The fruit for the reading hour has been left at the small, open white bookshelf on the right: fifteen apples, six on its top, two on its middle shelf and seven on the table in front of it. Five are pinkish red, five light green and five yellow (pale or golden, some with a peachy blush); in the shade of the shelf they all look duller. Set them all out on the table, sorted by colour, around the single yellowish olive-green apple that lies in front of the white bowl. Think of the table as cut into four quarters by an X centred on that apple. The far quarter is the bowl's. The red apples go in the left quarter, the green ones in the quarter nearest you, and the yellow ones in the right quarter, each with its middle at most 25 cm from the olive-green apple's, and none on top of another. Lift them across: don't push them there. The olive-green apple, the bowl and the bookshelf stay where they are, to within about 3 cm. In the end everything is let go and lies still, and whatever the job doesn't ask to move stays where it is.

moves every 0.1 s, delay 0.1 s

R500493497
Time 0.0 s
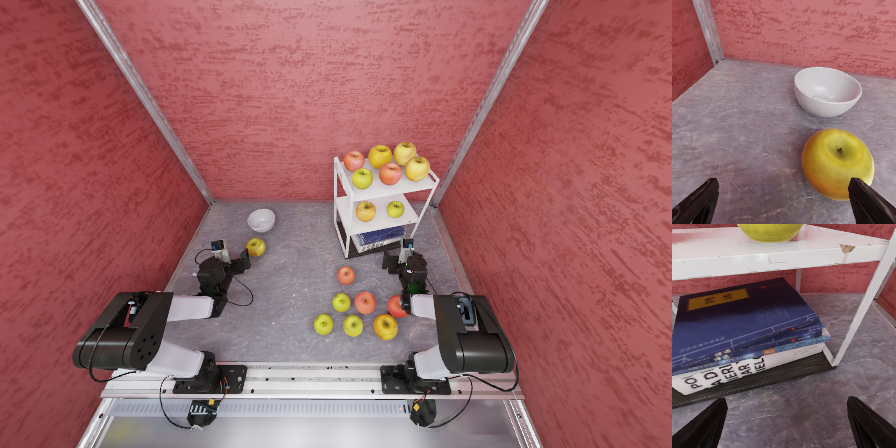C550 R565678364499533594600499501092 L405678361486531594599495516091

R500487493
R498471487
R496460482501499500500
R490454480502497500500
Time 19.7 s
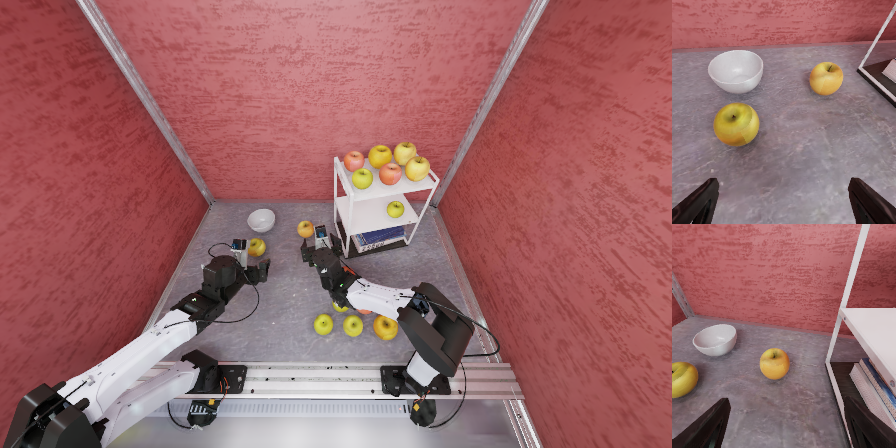C550 R490652360474520594596500527087 L436662344515550586599497484091

R532492476493503494500 L531503487490508503500
R526498482493502494500 L521503490492505503500
R528500484493502493500 L519502491493504503500
R530501485492502492500 L520500491494504502500
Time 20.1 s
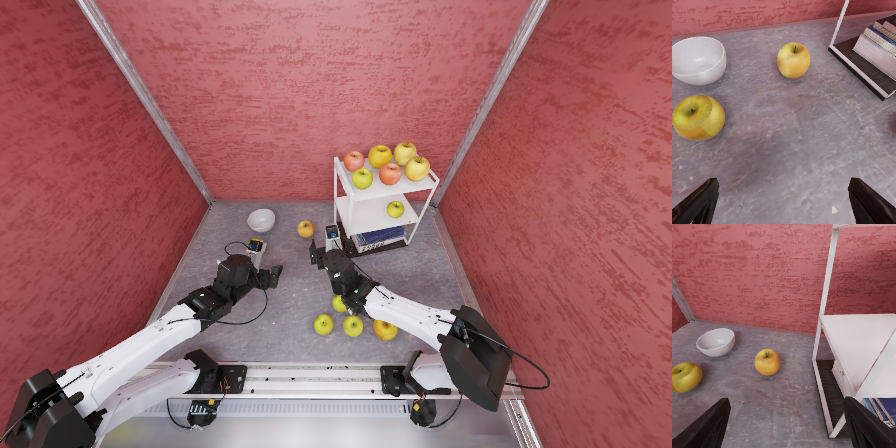C550 R498643353475521594597501526087 L447663340523558578596498474091

R533499485492502492500 L522499492494505502500
R536492487492502493500 L522498492494505502500
R537493488492501493500 L522498492494505503500
R536493489491501492500 L524498491494506503500
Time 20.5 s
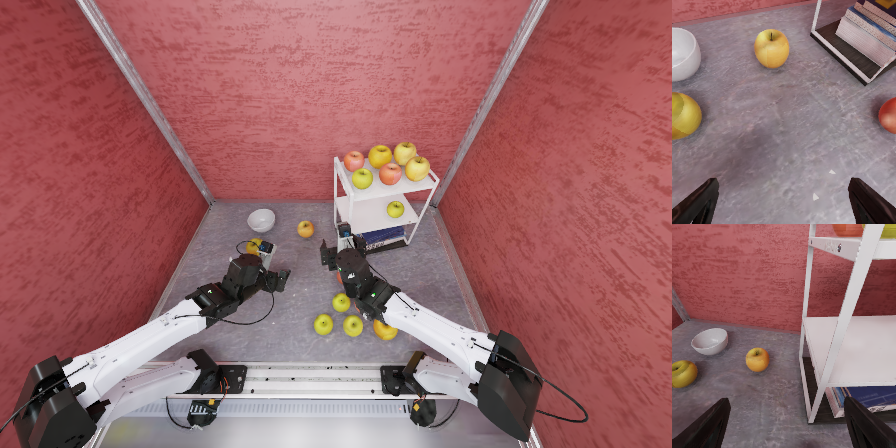C550 R508636349478523595597500523087 L455664337527563573594498466091

R523498492492499493500 L516498494496503502500
R522493494493499494500 L516499494496503502500
R524490495493498494500 L518499493495504502500
R532483495493499494500 L524498492495506503500
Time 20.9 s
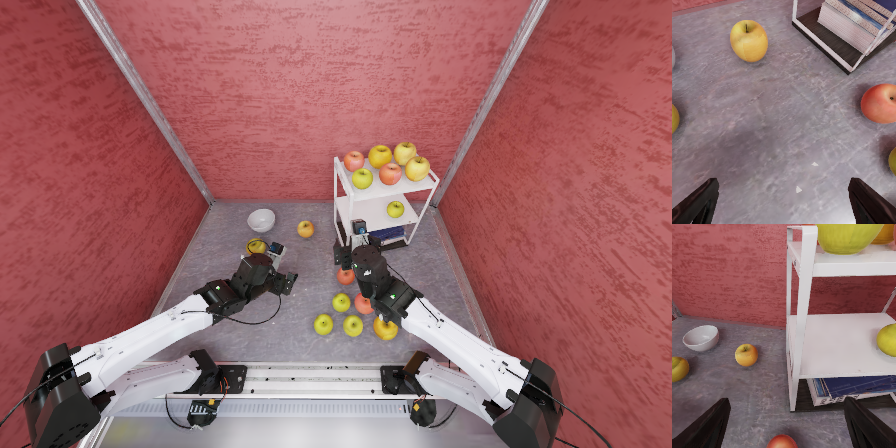C550 R517632346480528594598499521087 L461665335530567567592499460091

R523486495495498495500 L517497494496504502500
R521486496495498494500 L517498493496504502500
R523490497493497493500 L519499492495505502500
R529485498493497493500 L525499490494507503500
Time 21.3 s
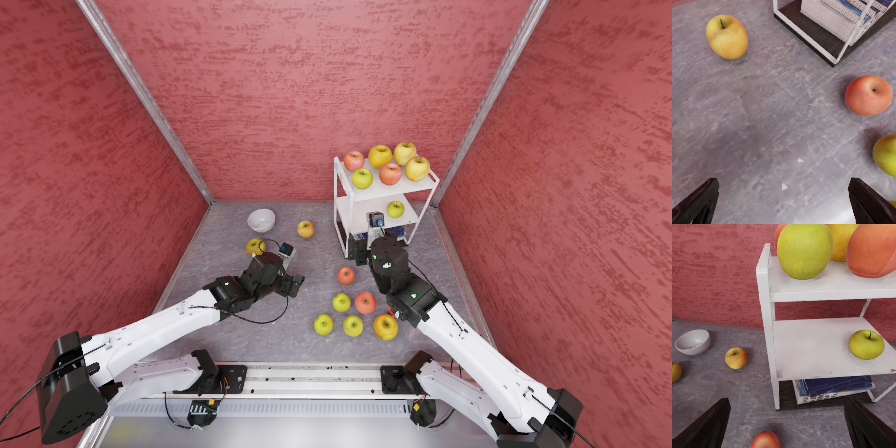C550 R527624346482529594598498519087 L468665333532571563589500455091

R522487498495497495500 L518499492496505502500
R520487496495496495500 L518500491495505502500
R521488498493496494500 L519500491495506502500
R528484500493497494500 L526499490494507503500
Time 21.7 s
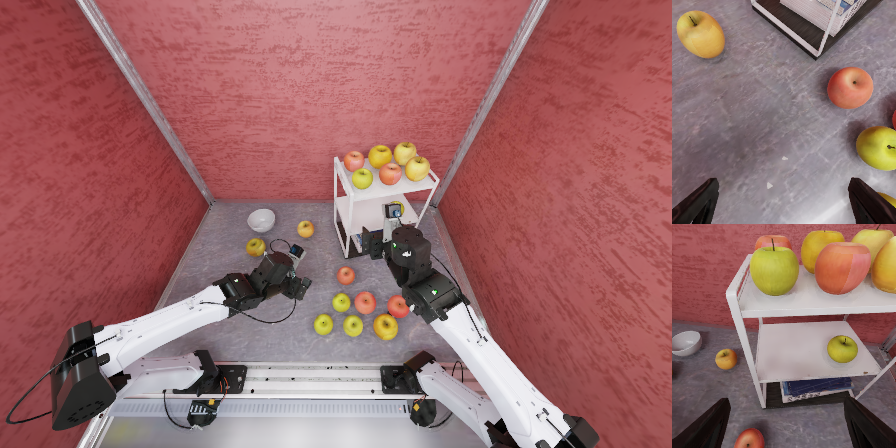C550 R536617346484531594598497517087 L474665331534574558586500449091

R519488499494497496500 L519499492495505502500
R516492499493495496500 L518500491495505503500
R518494501491495495500 L519500490495506503500
R527486503492496495500 L525500488494508504500
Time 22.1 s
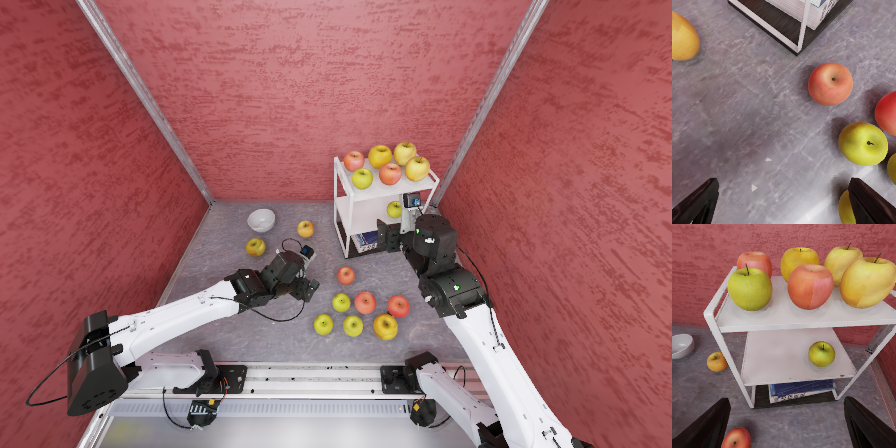C550 R545610347486532594599496516087 L481665329536577552583500444091

R517490501493496496500 L518500490496506503500
R514492501493494496500 L517501490495506504500
R516493502491494496500 L518501490495506505500
R526487506491496497500 L525501489495508505500
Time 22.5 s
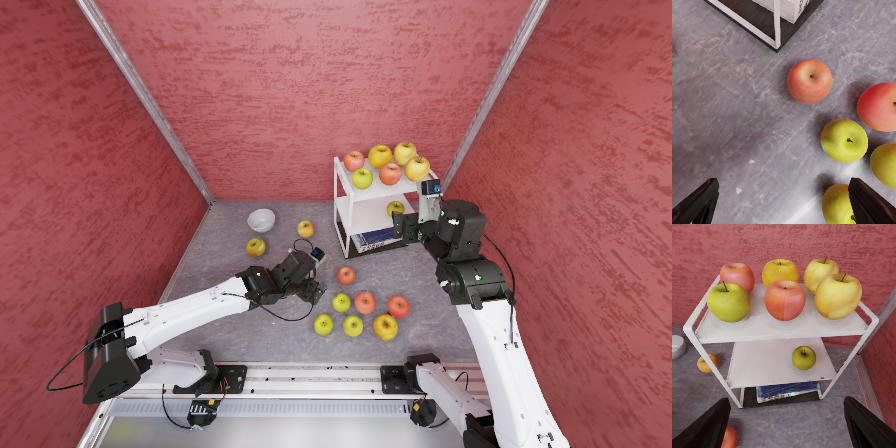C550 R554602348488534593599494514087 L487665327537580547579499438091

R528483507492496497500 L528502487494510506500
R524484508491495497500 L527504485494510507500
R518491508491494498500 L524503487495509506500
R515495512490494498500 L526504485494510507500
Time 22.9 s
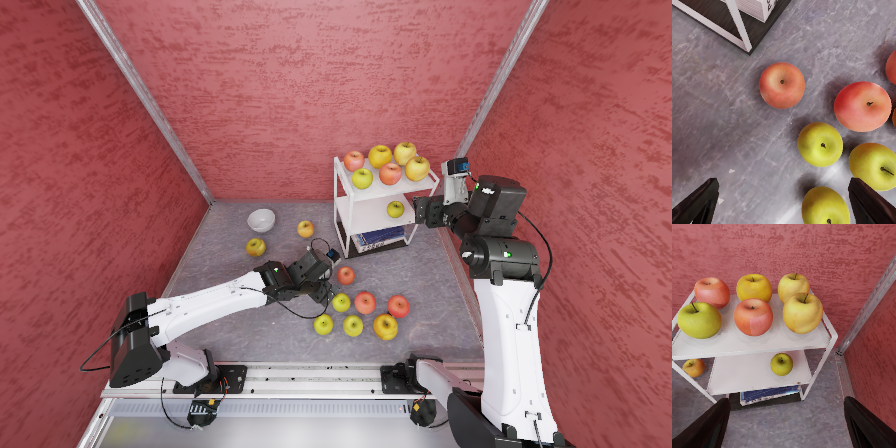C550 R566592352492536593599492511087 L497666324538584540573499432091

R514498516489495498500 L528505484494512508500
R509501525489496498500 L534507483494513509500
R504507531489497499500 L534510481493514510500
R499517535489498499500 L533514482493514511500
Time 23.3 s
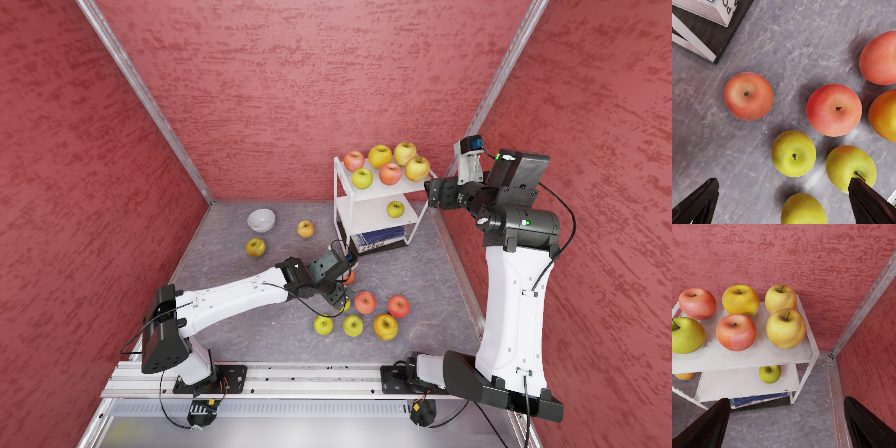C550 R572586359492540591599491512087 L509666321537587532566499425091

R496520535489499499500 L529515483493513511500
R496519525491499499500 L517513486495509509500
R498518521493500499500 L512515488496508508500
R500516517494501499500 L509514490496507507500
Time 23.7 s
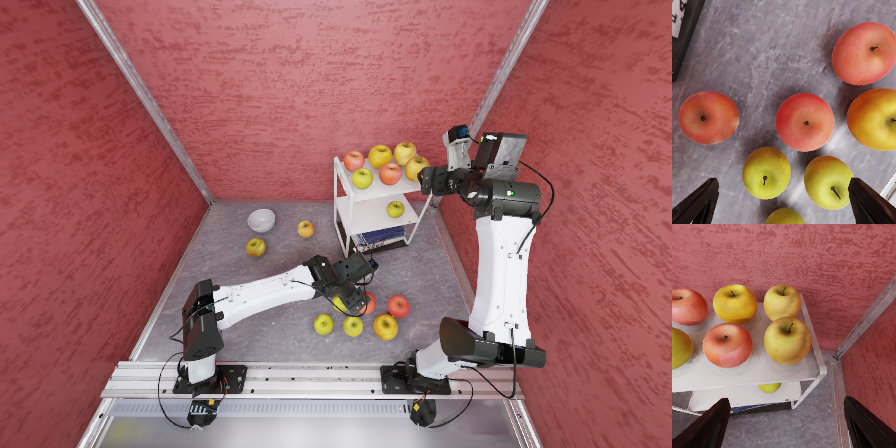C550 R571589370491546588599491515087 L519670319534591524557500418091

R499514518495500499500 L512513492497506506500
R499514519496500500500 L511514492497506506500
R499515514495500500500 L506511492498505505500
R499513512496500500500 L504509494498504504500
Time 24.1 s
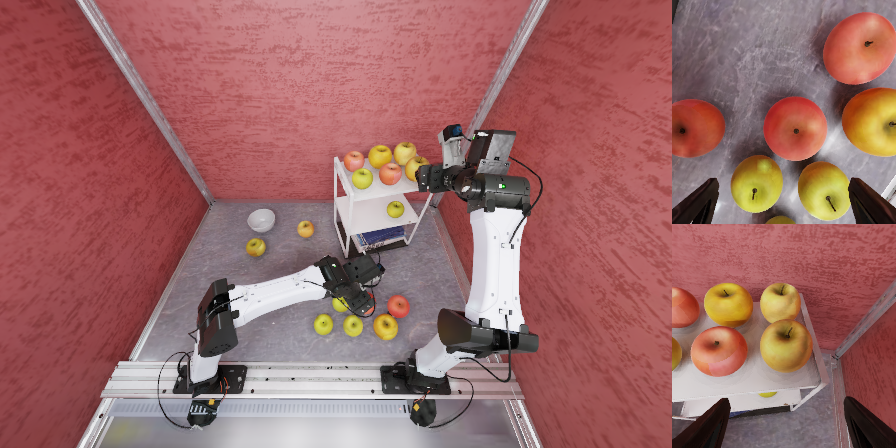C550 R571591374492548587599491514087 L524674318532593520553500415091

R499511512 L502509495498503503500
R499511512 L504509496499502503500
R499510513 L504511496499502503500
R499511514 L505512496499502503500
